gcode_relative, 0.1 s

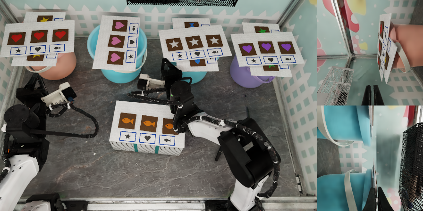R 485 -60 192, 97 23 -1, 1 1 100, 3. L 382 348 240, 98 19 -2, -2 0 -100, 0. Camera 3 -1 873, 42 -4 -91, -1 -100 5

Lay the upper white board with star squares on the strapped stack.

T1 G91 G1 X-5.2 Y4.6 Z11.5 A0.2 B-0.1 C-0.5 S0.0
